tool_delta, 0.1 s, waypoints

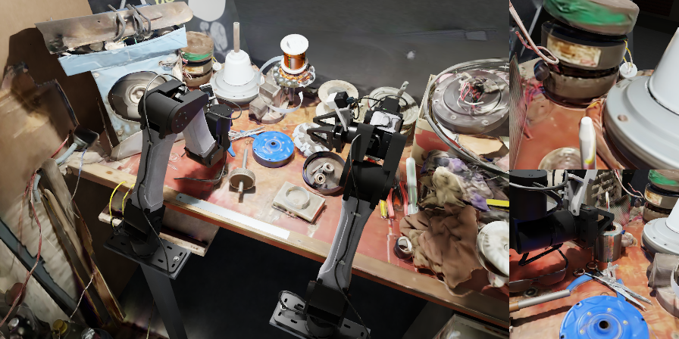R 161 822 840, -89 17 43, 44 2 90, 44. L -131 899 1009, -22 11 97, 97 -11 23, 6. Camera 999, 0 77 64, 100 0 0

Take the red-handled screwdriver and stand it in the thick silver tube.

R500501500499500500501 L500500500500500500534
